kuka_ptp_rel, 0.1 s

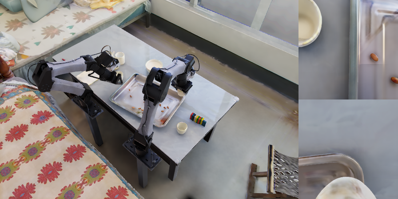R joints 10 111 91 -58 3 7, 409 -168 102, 20 0 -98, 3 -100 1, 57. L joints -12 44 29 -43 4 -26, 205 183 92, 49 -16 -86, 17 -95 27, 87. Camera -387 -638 1106, 47 43 -77, 68 -74 0

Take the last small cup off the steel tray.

R: PTP_REL {A1 -1.77, A2 1.19, A3 1.63, A4 -0.35, A5 -0.33, A6 -1.37}
R: GRIP(16.1)
L: GRIP(87.2)
